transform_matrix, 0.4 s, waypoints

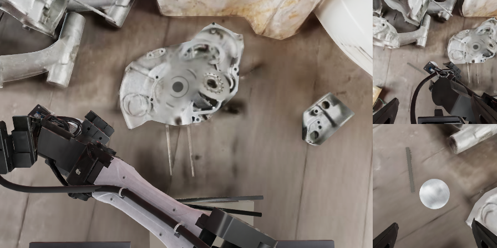R 284 241 149, 32 37 -87, 76 -65 1, 91. L 276 266 413, 46 -3 -89, -1 -100 3, 92. Camera 208 15 876, 15 -2 -99, 0 -100 2
right matrix: 0.562 0.763 0.320 0.284 0.668 -0.647 0.369 0.241 0.488 0.007 -0.873 0.149; gripper: 0.091
left matrix: 0.888 -0.010 0.460 0.276 0.006 -0.999 -0.032 0.266 0.460 0.031 -0.887 0.413; gripper: 0.092

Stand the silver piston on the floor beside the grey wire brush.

done
